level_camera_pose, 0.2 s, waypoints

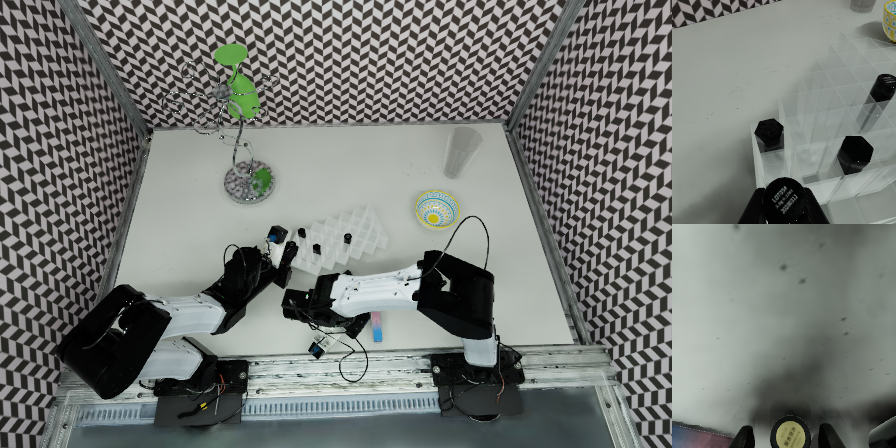R 40 917 289, 24 93 28, -76 0 65, 35. L -106 850 426, 51 39 77, 83 0 -55, 19. Camera 933, 0 86 50, 100 0 0
R510729322524593528424500565035 L473713357551539577583500445019

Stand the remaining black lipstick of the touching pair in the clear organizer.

R510730322524593528424500565036 L474714357550541576584501445007
